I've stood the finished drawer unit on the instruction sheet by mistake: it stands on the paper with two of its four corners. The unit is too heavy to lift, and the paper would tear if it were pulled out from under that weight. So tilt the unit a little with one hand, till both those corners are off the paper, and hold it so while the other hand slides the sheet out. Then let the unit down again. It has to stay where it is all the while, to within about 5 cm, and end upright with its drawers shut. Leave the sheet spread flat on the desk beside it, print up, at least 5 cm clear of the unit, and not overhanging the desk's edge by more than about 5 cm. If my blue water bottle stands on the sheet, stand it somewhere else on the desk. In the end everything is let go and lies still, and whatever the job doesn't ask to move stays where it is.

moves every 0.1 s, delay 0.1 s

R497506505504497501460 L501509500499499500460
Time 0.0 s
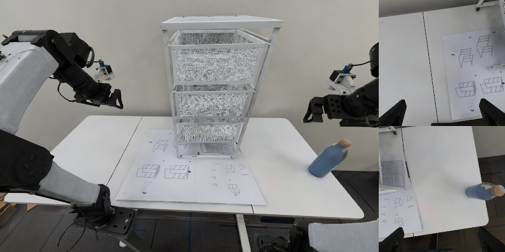C540 R600569334510587548598499481094 L423572366507589545598501482095

R494512510507494503460 L502518501498498500460
R488520517513489505473 L503531501497497500466
R484521524520485506495 L504535502498495500487
R482520528525483507500 L503536503501494500493
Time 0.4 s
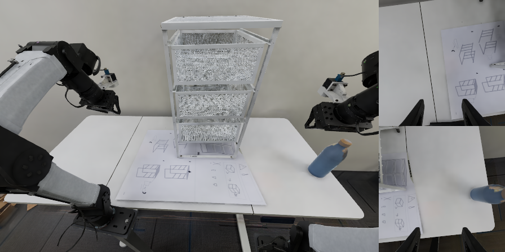C540 R598577335505586550599503486052 L424581365507592539598500482046

R481517532528482507500 L503534505502494500500
R481513535529481507500 L503534507503494500500
R481512536529480506500 L503533509504494500500
R481510534529480506500 L503534509504495500500
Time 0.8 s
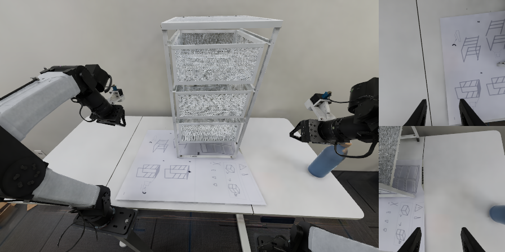C540 R593589341490575565599513500051 L426596364506594535599499486043

R481509531529480505500 L503534508505495500500
R481506528529480505500 L503534509506496500500
R481504526528480505500 L504534508506496500500
R481503523527480505500 L504534509506497500500
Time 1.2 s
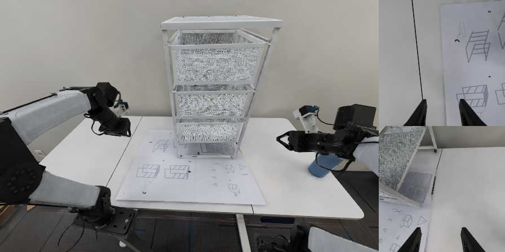C540 R588600347474560575596519518051 L427611364505594533599499488043

R481505520525480505500 L504534510506497500500
R481506516524481505500 L504534510506497500500
R481505513523481504500 L504535510506497500500
R481504510523481504500 L503532510505497500500
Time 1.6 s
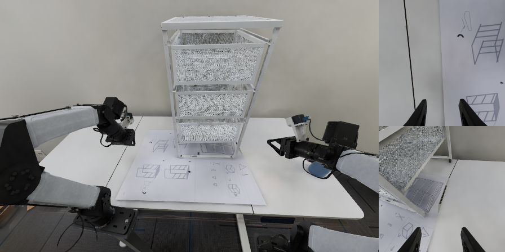C540 R583608352458544579591521536051 L429624363504594534599500489043

R482503508522481504500 L503529510504497500500
R482503506522481503500 L501515510504498500500
R482502504521481503500 L501505509504498500500
R481502502520481502500 L500498508504498500500
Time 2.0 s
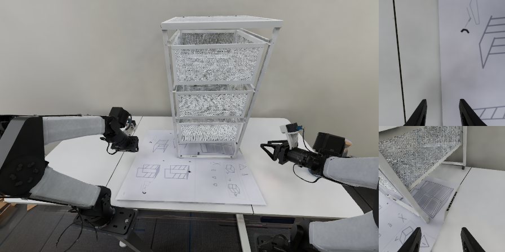C540 R579614354445530578583520552051 L429634364504593536600500490043

R479502501519481502500 L500499505
R478503500519481502500 L500500502
R477504499517481502500
R481500497514485501500
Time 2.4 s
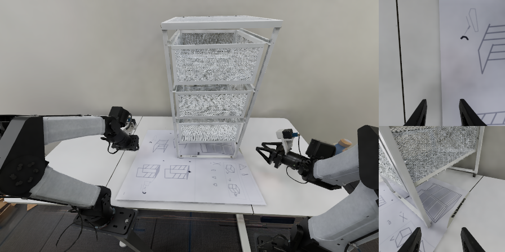C540 R575620355434518572575514565051 L429633366504592538600500491043

R482497497513486501500
R483497497511487501500
R483502497508488502500
R485502497507489502500
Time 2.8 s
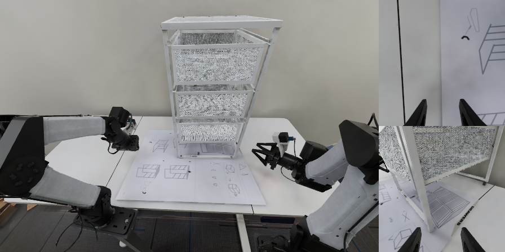C540 R571621355426511566567508574051 L429633366503592538600500492043

R490498497506492501500
R490497498505492501500
R490498499505492500500
R488502499504491501500
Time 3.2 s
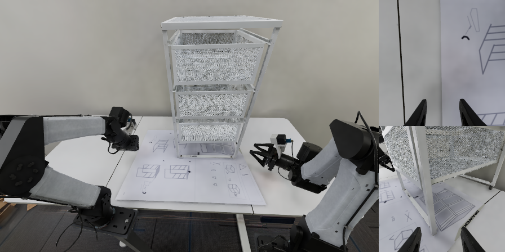C540 R569622355423507563563504577051 L429633366503592538600500492043

R488504499503492501500
R491502499502493501500
R494499499502495501500
R496498499502496501500
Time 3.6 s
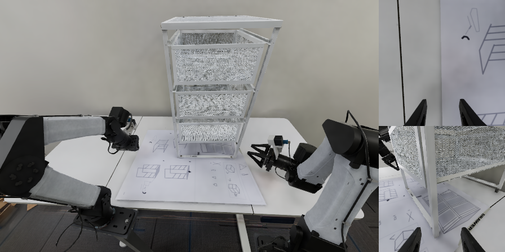C540 R566624355420506560560502580051 L429633366503592538600500492043

R496499499500496501500
R496500498499496501500
R496500498499496501500
R496500498499497501500
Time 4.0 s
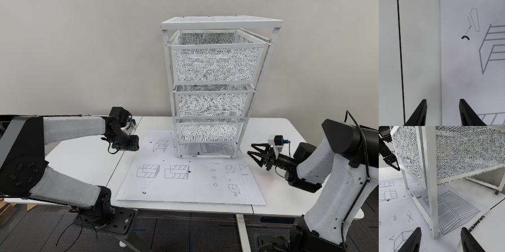C540 R566623356419505558559501581051 L429633366503592538600500492043

R497500499
hold
hold
hold
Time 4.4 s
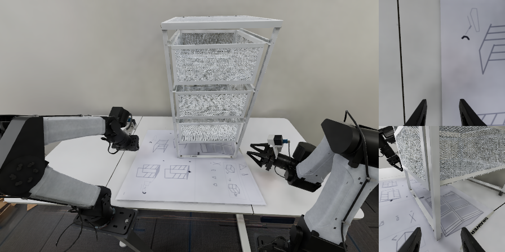C540 R565623355418505557557502582051 L429633366503592538600500492043

hold
hold
hold
R497500501500497500493
R494500503500494500493
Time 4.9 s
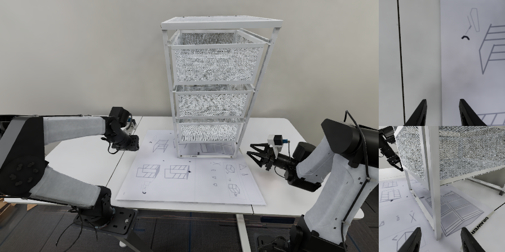C540 R565623355417505556556502583050 L429633366503592538600500492043

R490500504501490500500
R489500503500489500500
R489501501499489500500
R491502499498490501500
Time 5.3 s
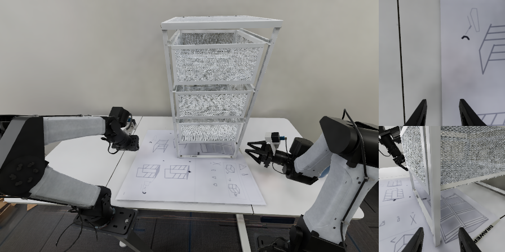C540 R563623358413504549549500587045 L429633366503592538600500492043

R491501498499492501487
R492499497499494501487
R490498498500496501493
R489497500
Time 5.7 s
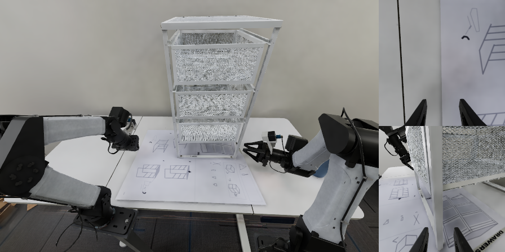C540 R560624358410505542542503591033 L429633366503592538600500492043

R487497503
R486500504
R488503504
R491502505
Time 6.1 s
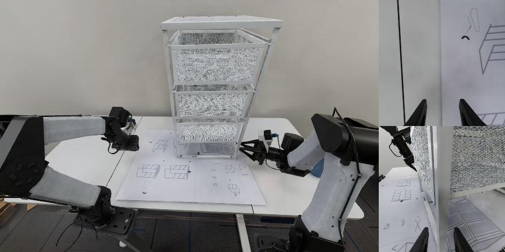C540 R556623359408504538538501592033 L429633366503592538600500492043

R494502506499503500500
R494502505499503500500
R494503505498503500500
R496503505498503500488
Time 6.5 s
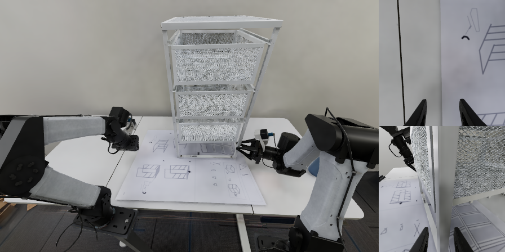C540 R553622360408504538538501593033 L429633366503592538600500492043

R499503504499504500488
R501503503499503500493
R500503500
R500503500
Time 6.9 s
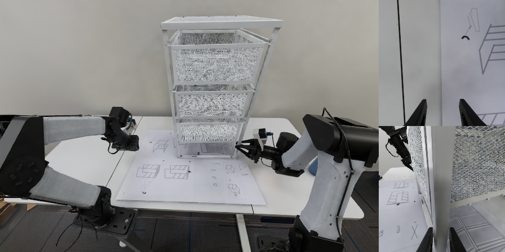C540 R552622361408504540540500592022 L429633366503592538600500492043

R500503500
R500503500498502500478
R500503500499502500478
R499502497498500500485
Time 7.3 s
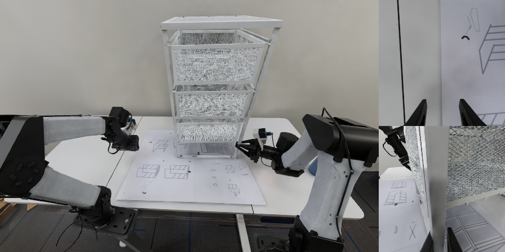C540 R553623362409504541541500591016 L429633366503592538600500492043

R499502497498500500485
R499502497498500500485
R499500497
R499498497
R499499497
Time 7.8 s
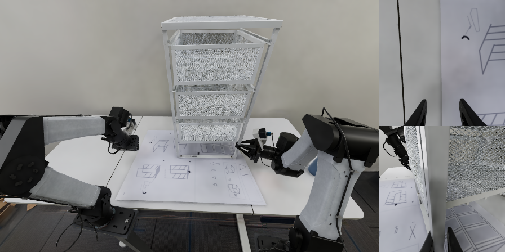C540 R553623362409504541541500591016 L429633366503592538600500492043

R499499497
R499499497
R499499497
R499499497
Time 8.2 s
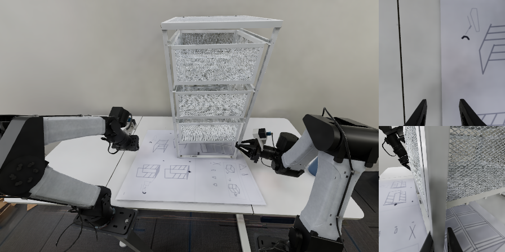C540 R553623362409504542542500591016 L429633366503592538600500492043

R499499497
R499499497
R499499497
R499499497
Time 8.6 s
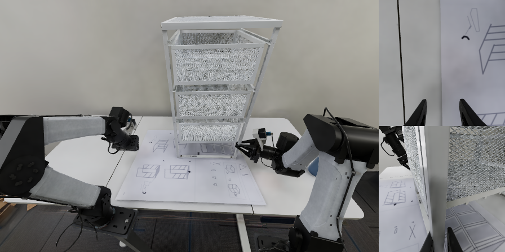C540 R553623362410505542543500591016 L429633366503592538600500492043

R499499498
R499499498
R499498498
R499498498
R500493501497499501490
R500488504495500500490
R500487504495500500490
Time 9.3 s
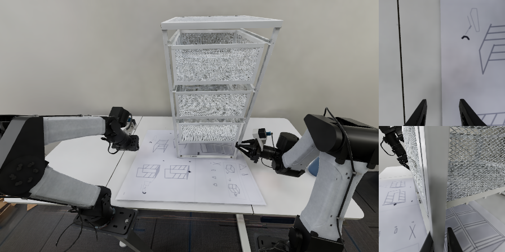C540 R552623362410506543543500590016 L429633366503592538600500492043

R500486505494500501490
R501487506494500502490
R502487507495500503490
R502486508496500503490 L500507500
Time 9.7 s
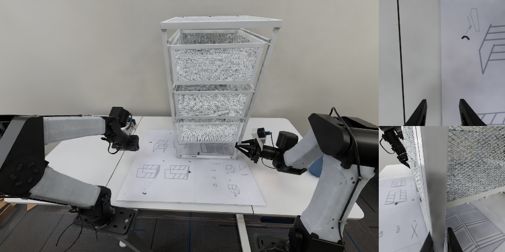C540 R552623361410508542543501590016 L429633366503592538600500492043

R502485508496500503490 L500513500
R502485508496500503490 L501521500
R502485508496500503490 L501522503
R502486508497500503490 L501515506
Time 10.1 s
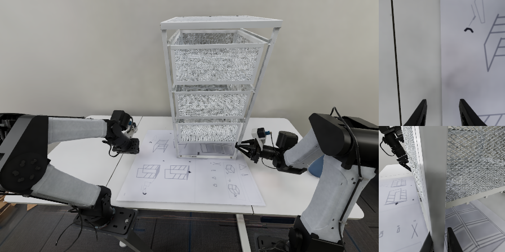C540 R552623361410509542543502590017 L429638364503593536600500492043

R502487507497500503490 L501510509504500500500
R502487507498500503490 L501507510504500500500
R502488507499500503490 L501506508503500500500
R502489506 L500507506
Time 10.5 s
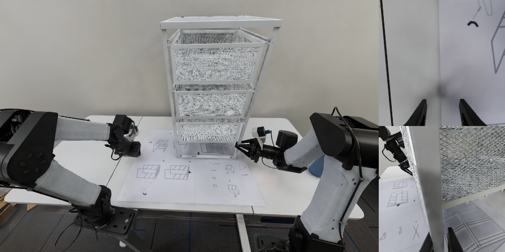C540 R552622361410509542542506590017 L430643364503593536600500491043

R502490505 L500506506
R501492503 L500506505
R501494502503500500490 L500507505
R501496501504500499490 L500507505
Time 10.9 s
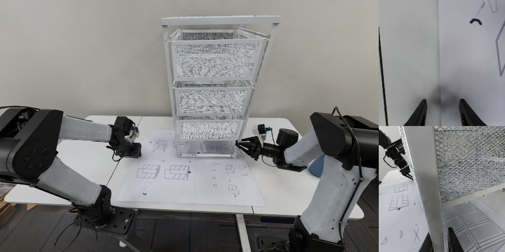C540 R552620363409508542542510590018 L430645364503593536600500491043

R501497501504500499490 L499506504
R500498500504500499490 L500503504
R500498500504500499490 L500503504
R500498500504500498490 L500502504
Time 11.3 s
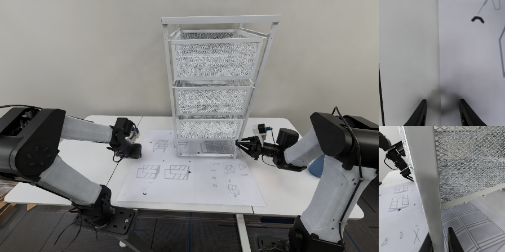C540 R552620363410508542542511590018 L430646364503593536600500491043

R501499500504500498490 L499502504
R500499500503500498490 L499502504502500500460
L500502504502500500460
R500500499502500499490 L496503502501499502480
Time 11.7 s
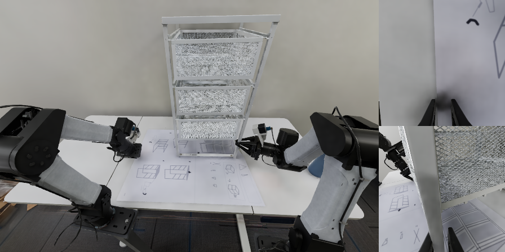C540 R552620363410508542542510590018 L431646365505593538600499490015

L495503501500498502493
L496503501500499502493
L496503501500499502493
L496502501
L496502500
L496503501
L496503501
L496502501
L496502501
L496502501
L496502500
L496503500
L496503500
L496502501
L496502501
L496502501
L495494500
R499499500 L495486501
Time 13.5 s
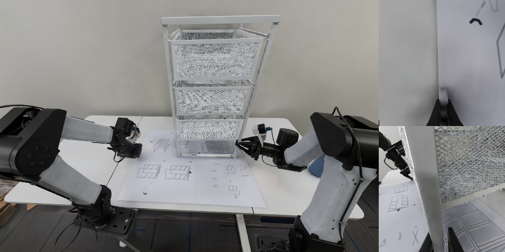C540 R552620363410508542543510590018 L431646365505592538599499490008

L486483501
L477480501
L467482504
L465484506
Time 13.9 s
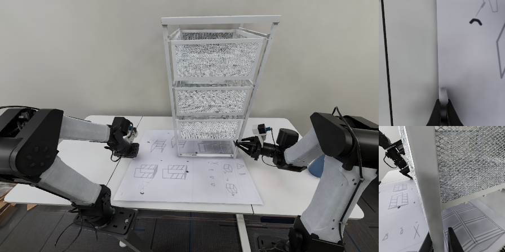C540 R552620363410508542543510590018 L426645364502593536600501493008

R500498500 L464486507502503499493
L465488507502505499493
L466489508502506498493
L467491508502506498493
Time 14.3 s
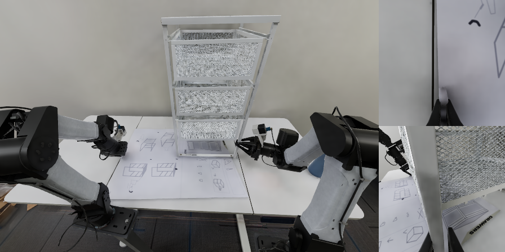C540 R552620363410508542543509590018 L412643365500593536600502497008

L467491508502507498493
L467491509502507498493
L467491509503507498493
L467491509503506498493
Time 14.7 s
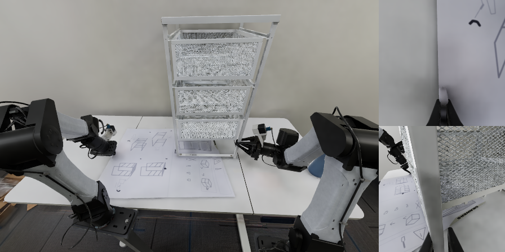C540 R552620363410508542543509590018 L399643366500593536600501497008

L466491508503506498493
L466490508503506498493
L465490508503506498493
L466491508503505498493
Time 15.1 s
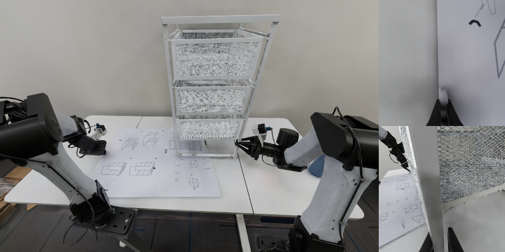C540 R552620363410508542543509590018 L386643367501593536600501496008

L466491508502505498493
L466492508502505498493
L465491507502505498493
L465492506503505497493
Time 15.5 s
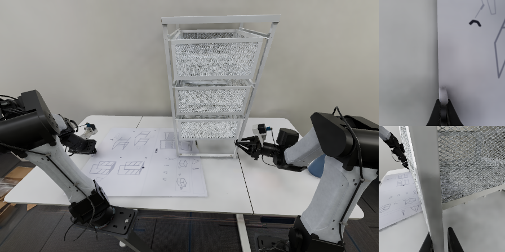C540 R552620363410508542543509590018 L373643369501593536600501495008

L466492505503504497493
L467492506503504497493
R500499500 L467492506502504497493
L466491507502504497493
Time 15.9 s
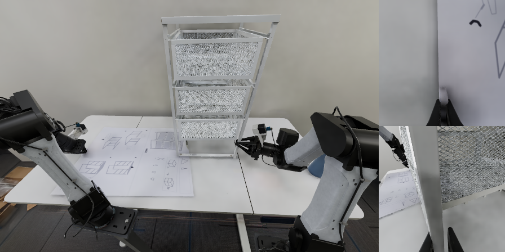C540 R552620363410508542543509590018 L359644370501593536600501495008

L466492506502504496493
L467492504502504496493
L468494504502503496493
L469494503502503496493
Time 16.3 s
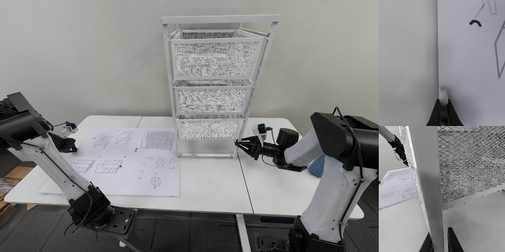C540 R552620363410508542543509590018 L345643372500593536600502494008

L469495504503503496493
L468496504503503495493
R500502499501500500490 L470497503503503495493
R500505498503500500490 L473497503502503495493
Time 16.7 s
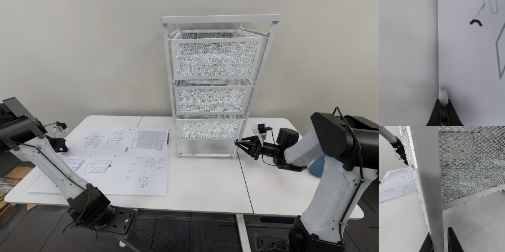C540 R552620363410508542543509590018 L332644373500593537600502494008

R500508497504500499490 L484496502502503495493
R499511496505499499490 L491495503502503495493
R499517495504499499490 L500497502502503495493
R499521494504499499490 L504499502503502495493
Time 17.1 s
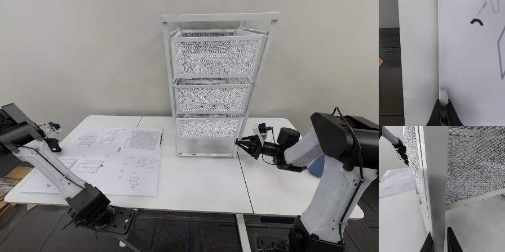C540 R552618363410507543543504590016 L323645374500593537600502493008

R499524494503499499490 L506500501503502495493
R499524494 L506500502503502496493
R500524495 L506501502503501495535
R500525495 L506501501503501495535
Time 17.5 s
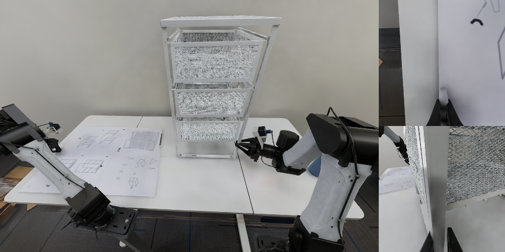C540 R552621362409506542542501591016 L323646374501593537600502493013

R500524496 L507501501502501495525
R500523496 L506499501502501495500
R500521497 L506495501502501495500
R500521497 L506491501503501496500
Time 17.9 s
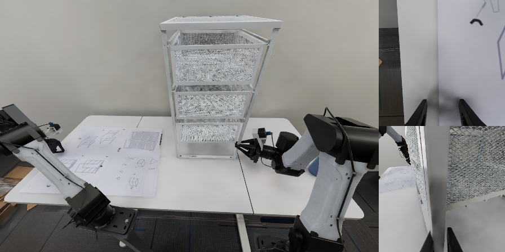C540 R552622361409505541541500591016 L323646374501593537600502492042

R500521497 L505481499503501496500
R500521497 L503471496502501497500
R500521497 L502460493503501498500
R500521497 L501452492503501499500
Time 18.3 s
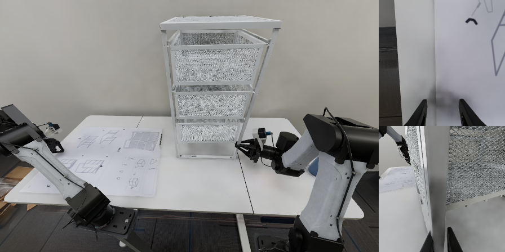C540 R552622361409504541541500591016 L324644373504593536600499492042

R500521497498502500490 L503448491503501499500
R500520497497502499490 L503442491503501500500
R500520497497502499490 L504449495504501501500
R500520497497503498490 L506458498504502501500
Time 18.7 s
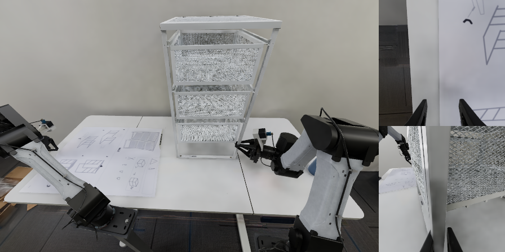C540 R552622361408503540540499592016 L322637370505593535600497493042

R500520497497503498490 L506468500504502501500
R500519497497503498490 L505473502504501501500
R500516498497503498490 L503474502504501501500
R500512499497503498490 L503473503505501502500
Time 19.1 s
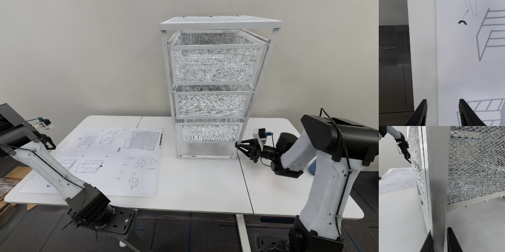C540 R552622361408503540540499592016 L323634369506593535600496492042

R501509499497503498490 L501475503504501502500
R501506500497503498490 L500480502504500502500
R501506500497503499537 L500490501
R501506500497503499537
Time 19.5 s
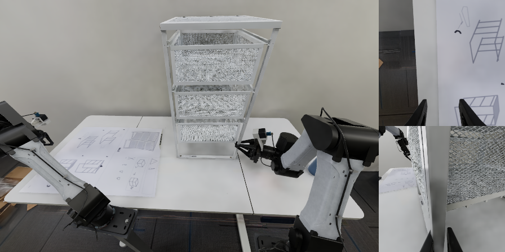C540 R552622361408503540540499592019 L323627370504592539600499491042

R503506501496503499529 L501507499
R505507503493505500500 L501508499
R510507502491506500500 L501508499
R516506501490507501500 L501507499
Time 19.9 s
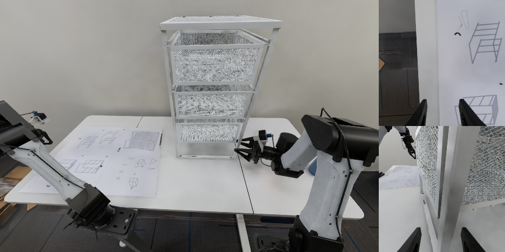C540 R551622359407502537536492593051 L323626370504592540600499491042

R521506499489507501500 L501507499
R523507497489506501500 L500505499
R520508496488508502500 L500504500
R517509496488509502500 L499503500
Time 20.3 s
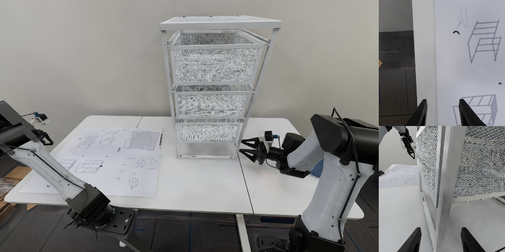C540 R557621358408502538538491592051 L324627369505592539600498491042

R514510497488512503500 L499503500
R513509498488513503500 L499503500
R513507500489513502500 L499503500
R513507505489513502500 L499503500
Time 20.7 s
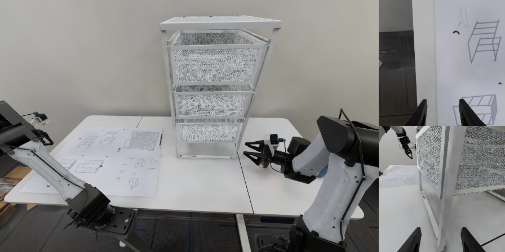C540 R560621354409502542542492590051 L324627369505592539600498491042

R513507506489513502500 L499503500
R514507506489514503500 L499503500
R515507506489515503500 L499503500
R514507508489515503500 L499502500
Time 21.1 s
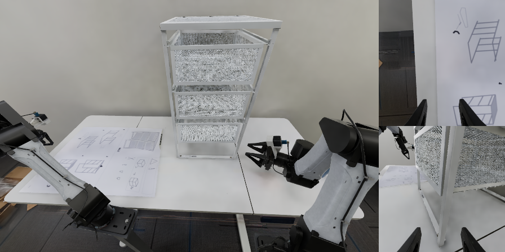C540 R562621353411502546546492589051 L324627369505592539600498492042

R511509509488513503500
R509509510488511503500
R508510510488511504500
R508510510488510504500
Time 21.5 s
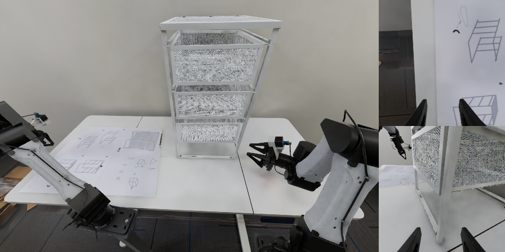C540 R563621353413501549548491587051 L324628369506592539600497492042

R508510510488510504500 L499498500
R507511509488509503500
R506510507490508503500
R504508505492505502500
